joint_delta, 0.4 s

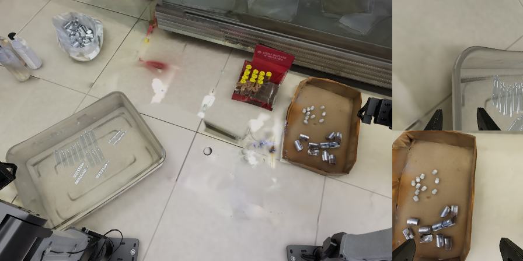R joints -24 93 82 -53 -8 -9, 364 -449 188, 45 -6 -89, -22 -97 -5, 90. L joints 71 90 54 -32 32 22, 195 597 97, 60 13 -79, 57 -76 31, 37. Camera -2 52 800, 45 1 -90, 4 -100 1

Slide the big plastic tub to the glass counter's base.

R500500500500500500502 L495521479510493495499
